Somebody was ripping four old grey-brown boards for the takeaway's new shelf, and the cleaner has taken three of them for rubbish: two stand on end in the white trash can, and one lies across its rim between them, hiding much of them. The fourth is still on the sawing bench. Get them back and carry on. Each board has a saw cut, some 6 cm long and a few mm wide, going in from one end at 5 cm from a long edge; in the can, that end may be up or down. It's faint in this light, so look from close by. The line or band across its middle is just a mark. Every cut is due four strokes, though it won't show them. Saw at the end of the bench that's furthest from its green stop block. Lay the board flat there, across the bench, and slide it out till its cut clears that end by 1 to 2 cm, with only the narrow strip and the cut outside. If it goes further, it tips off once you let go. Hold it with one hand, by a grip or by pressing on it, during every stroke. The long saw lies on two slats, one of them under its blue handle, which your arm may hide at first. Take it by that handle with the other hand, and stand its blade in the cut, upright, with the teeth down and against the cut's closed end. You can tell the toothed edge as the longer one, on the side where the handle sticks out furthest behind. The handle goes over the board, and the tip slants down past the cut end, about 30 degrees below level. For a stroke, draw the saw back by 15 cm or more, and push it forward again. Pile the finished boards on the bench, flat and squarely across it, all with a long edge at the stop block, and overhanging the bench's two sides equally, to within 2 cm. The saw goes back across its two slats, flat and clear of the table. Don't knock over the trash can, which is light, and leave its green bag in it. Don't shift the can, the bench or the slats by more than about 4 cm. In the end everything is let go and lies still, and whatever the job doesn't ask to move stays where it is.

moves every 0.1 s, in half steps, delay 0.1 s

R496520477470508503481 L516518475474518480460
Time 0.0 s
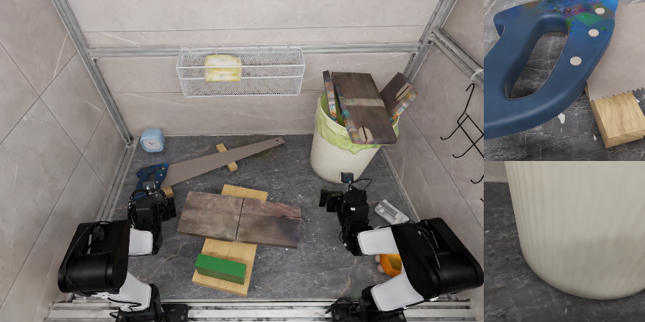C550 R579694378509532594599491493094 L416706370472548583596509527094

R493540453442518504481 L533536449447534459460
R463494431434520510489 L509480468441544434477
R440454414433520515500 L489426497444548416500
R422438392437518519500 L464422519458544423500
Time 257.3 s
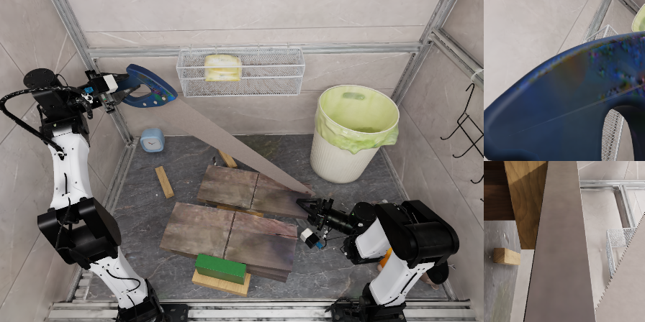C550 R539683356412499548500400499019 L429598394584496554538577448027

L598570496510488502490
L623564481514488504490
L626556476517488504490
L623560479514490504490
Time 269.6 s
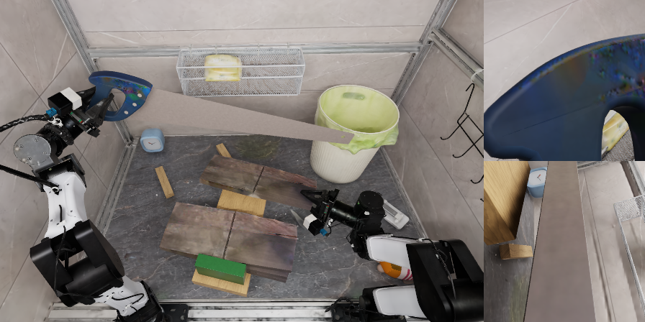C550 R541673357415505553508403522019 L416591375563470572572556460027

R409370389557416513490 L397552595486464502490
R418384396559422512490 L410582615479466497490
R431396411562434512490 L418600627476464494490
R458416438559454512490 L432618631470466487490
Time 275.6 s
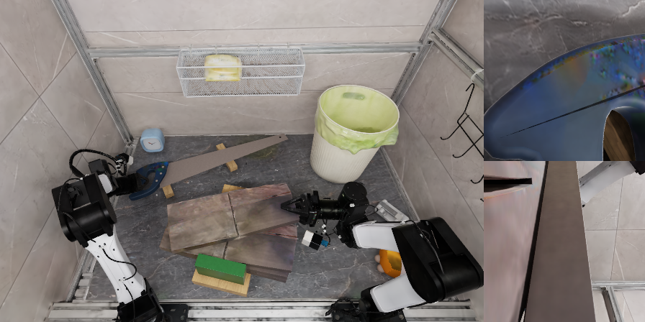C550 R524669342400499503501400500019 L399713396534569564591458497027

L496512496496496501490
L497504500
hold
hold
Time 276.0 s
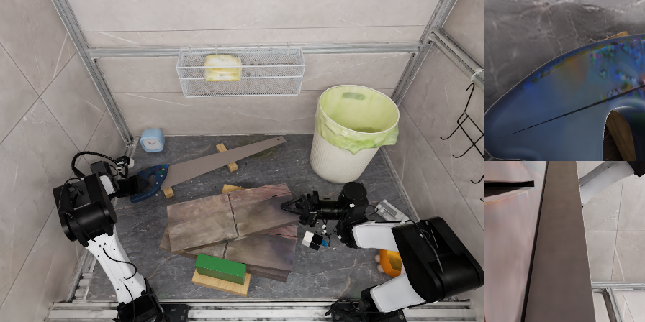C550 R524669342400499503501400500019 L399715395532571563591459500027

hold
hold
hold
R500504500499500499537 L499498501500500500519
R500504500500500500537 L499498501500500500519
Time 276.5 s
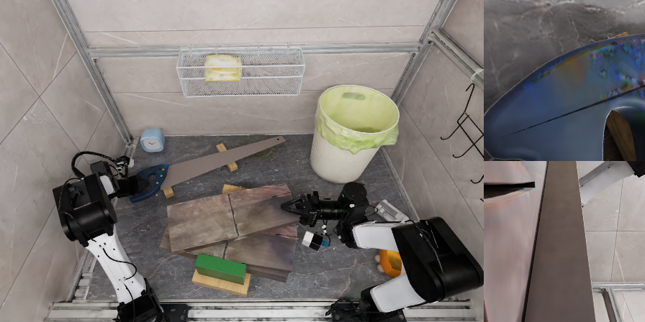C550 R524669342400499503501400499023 L399715395532571563591459501027

R500508500499500499528 L499500501500500500516
R500514500493500498500 L495508494497500505500
R504520499489500497500 L495514488493500507500
R509522498489502497500 L494516487493500507500
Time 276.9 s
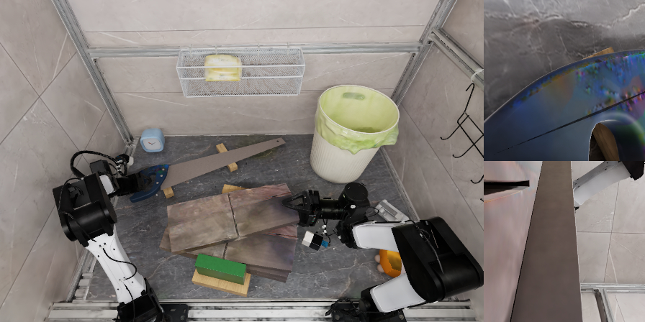C550 R524668342400498503502400495054 L399713397534568565590456499044

R539524495485510495500 L493508477491500505500
R567524494483516496500 L492502467491502505500
R585520499470524497530 L486486454491502505500
R586522506456528499531 L483470442491502505500
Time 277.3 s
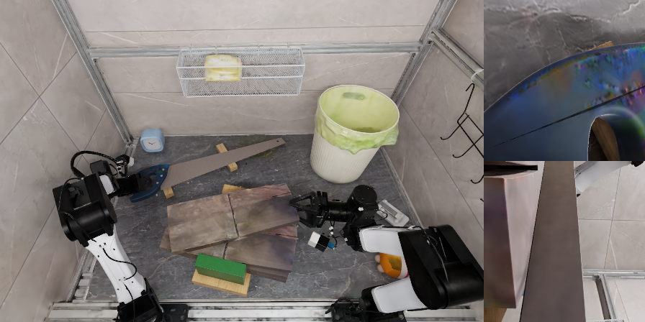C550 R534668343401499513501400496068 L400714395535569563590456499044

R569512529419532505517 L481450437493500504500
R554504551389538511500 L485442435491500502500
R537492566367542519500 L503432441490500501500
R531484577359548522500 L517426447487500498500
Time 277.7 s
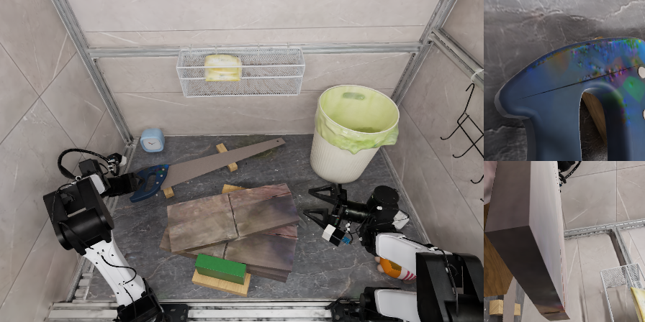C550 R543665347404501528505402521085 L396705390533570564590457500044

R520494573351552523500 L522412456492500500500
R510506566349554523500 L520402466494500503500
R497520554347554521500 L514412474497500503500
R484528539349552520500 L510430481498500504500
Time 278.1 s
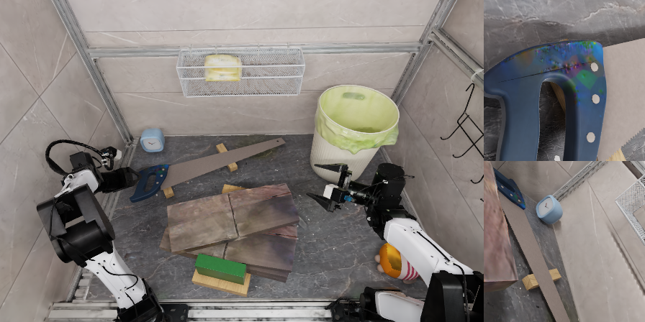C550 R546655360412512546525429566085 L398691386533570564590457500044

R472538528349554517500 L507464483
R466548522349556511500 L505486485494500503500
R457554512351560507500 L504494486
R453552504353562503500 L503494489
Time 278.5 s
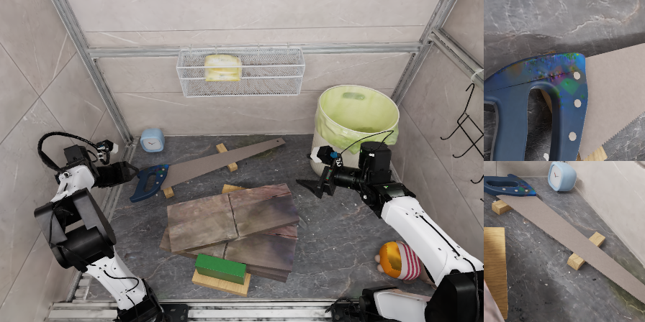C550 R539652366420534549546482587085 L399685386533569564590457500044

R444550494357566499500 L502494490
R438548488359568495500 L502494490
R428548479362570492500 L502494490
R424544474364572492500 L501494489
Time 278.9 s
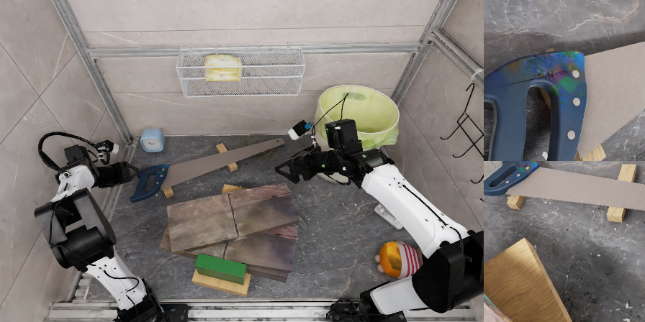C550 R525652370430560539566534567085 L399685386533570564590457500044

R420544470367574493500 L500492492
R418540469370574493500 L497494494
R425538473383568495500 L496498496
R433536476393560497500 L496502498
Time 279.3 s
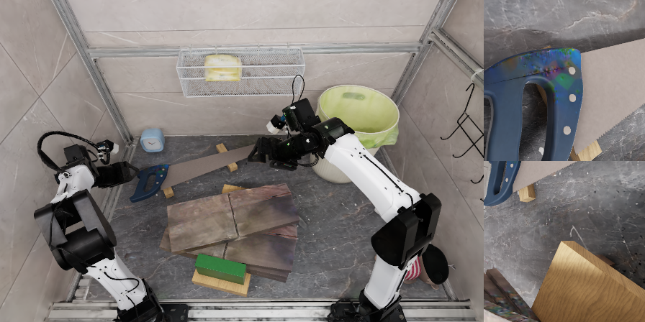C550 R507652371437574521577561517085 L400684385533570563590457500044

R457534482422542497500 L496502498
R470528487448526498500
R488526478465512497500
R497520476476504494500
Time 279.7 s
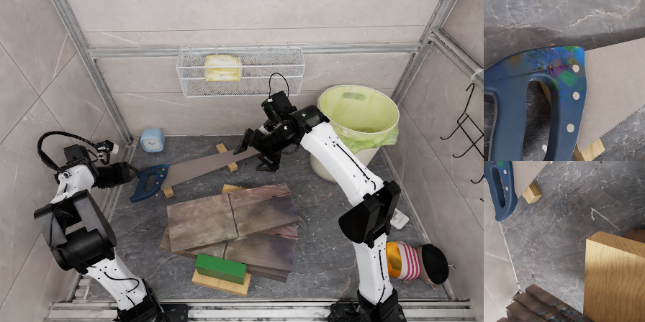C550 R498654374437577511575564480085 L399684385532571563591458501044

R499520474481500493500
R500522476483498493500
R498524477486496494500
R498528477486496494500
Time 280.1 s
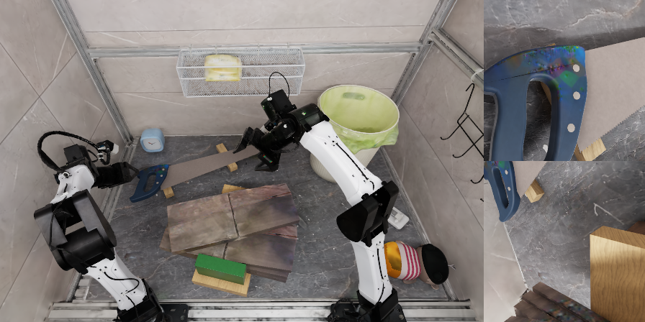C550 R498653373437577510574563478085 L399684385532571563591459501044

R500524482488496492500
R499520487492498494500
R502512493495498497500
R503500497
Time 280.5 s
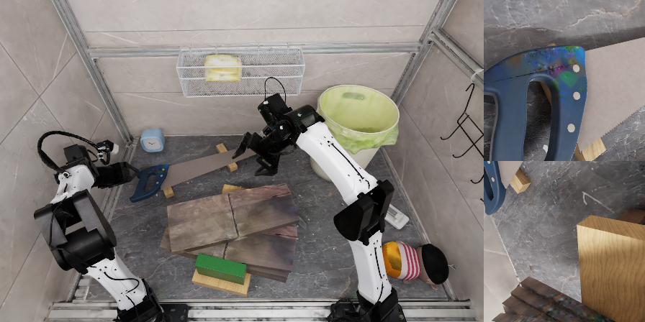C550 R498657371440580504576559475085 L399684385532571563591459501044

R501496499
R501496501
R501496501
R501496501
R501496501
R501496501
R501496501
R501496501
R501496501
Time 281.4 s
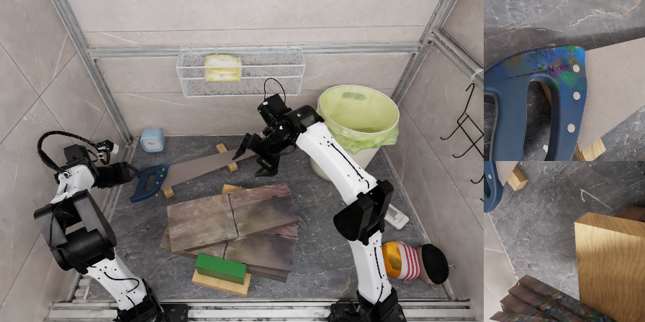C550 R498657371440580503577559475085 L399684385532571563591459501044

R500496500
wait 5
R503520500499502493500
R504544499497502484500
R503562497494502478500
R497570497494500476500
R495564497493500480500
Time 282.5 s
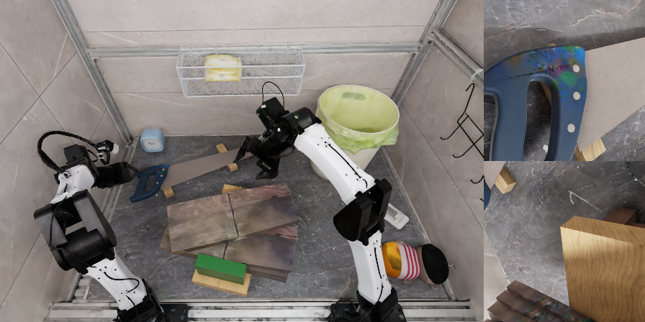C550 R498660370443582503579556474085 L399684385532571563591459501044

R496560498491500481500
R501550489488500484500
R501536477488502484500
R498526453485502481500
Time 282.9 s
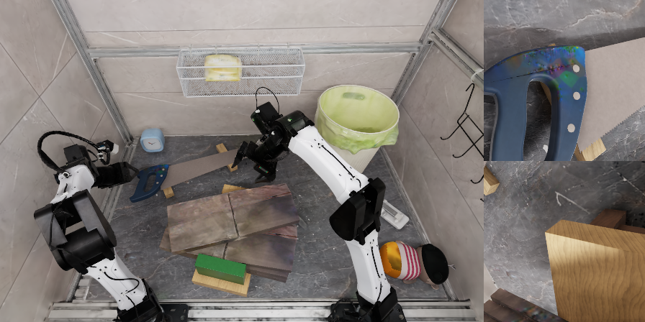C550 R498665369447585501582551474085 L399684385532571563591459501044

R498524435483502475500
R510522424485504468500
R523516418485506462500
R526512407482506462500
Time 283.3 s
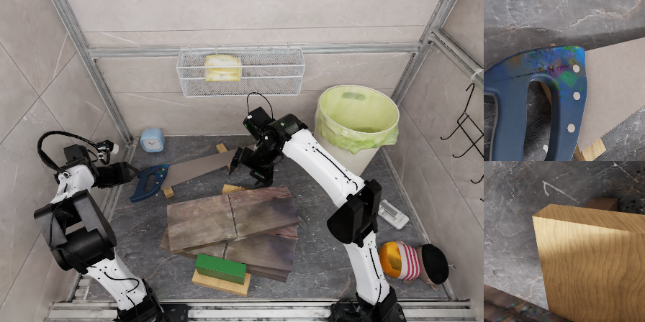C550 R496666364454589500586545474085 L399684385532571563591459501044

R528512397481504464500
R528514397478504469500
R527522398476502473500
R525524408476504476500
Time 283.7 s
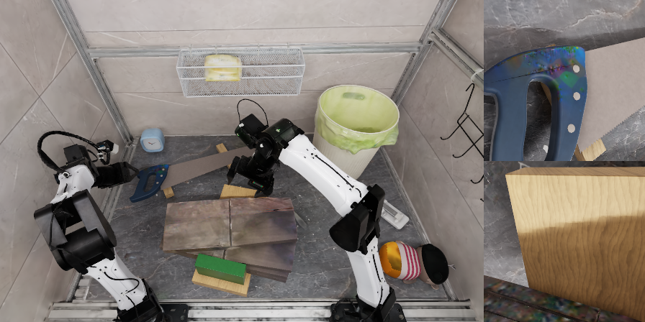C550 R496665354462593499590536474085 L399684385532571563591459500044

R523524415477504480500
R523524418476504482500
R525524416474504483500
R519524413471504483500
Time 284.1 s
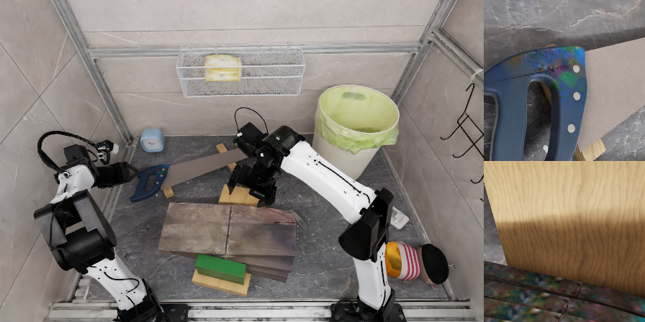C550 R498666347466594498590533472085 L399684385532571563591459500044

R512526406469504480500
R507530403466504480500
R504530400464502481500
R508530401464502484500
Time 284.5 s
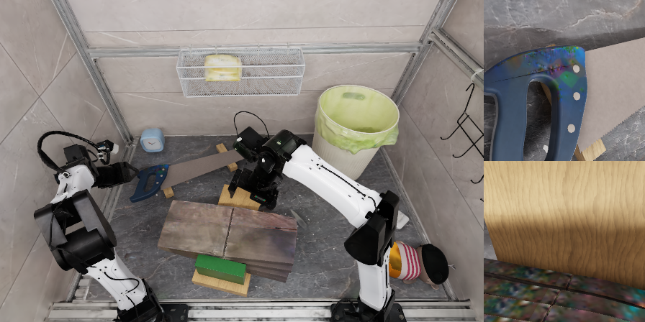C550 R499666345467595500591531471085 L399684385532571563591459500044

R511530399461502484500
R511530399458500484500
R511530399457500482500
R510530400457498482500
